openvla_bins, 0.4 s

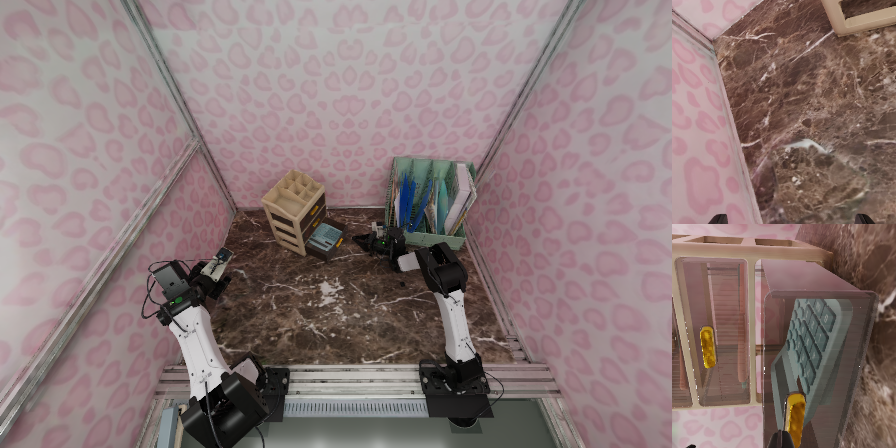R 82 63 1013, -88 -25 40, 16 64 75, 0. L -369 149 757, 1 -21 98, 83 55 11, 59. Camera 898, -2 -63 -77

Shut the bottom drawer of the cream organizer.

128 126 126 131 127 128 0 125 126 126 131 120 129 159
